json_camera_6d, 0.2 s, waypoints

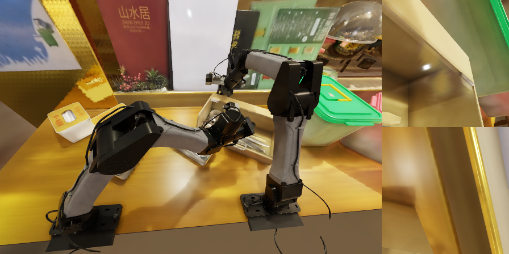R 149 -177 713, -36 35 87, 18 -88 43, 0. L 252 -9 536, 83 -25 49, 41 -32 -86, 0. Camera 543, 3 -65 -76
{"right": {"position": [0.149, -0.177, 0.713], "rotation": [-0.917, -0.312, -0.250, 0.183, -0.883, 0.431], "gripper": 0.000}, "left": {"position": [0.252, -0.009, 0.536], "rotation": [-0.373, -0.913, 0.165, 0.407, -0.321, -0.855], "gripper": 0.000}}

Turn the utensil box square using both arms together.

{"right": {"position": [0.126, -0.173, 0.719], "rotation": [-0.905, -0.296, -0.306, 0.122, -0.869, 0.480], "gripper": 0.000}, "left": {"position": [0.251, 0.020, 0.545], "rotation": [-0.319, -0.928, 0.195, 0.435, -0.326, -0.839], "gripper": 0.000}}
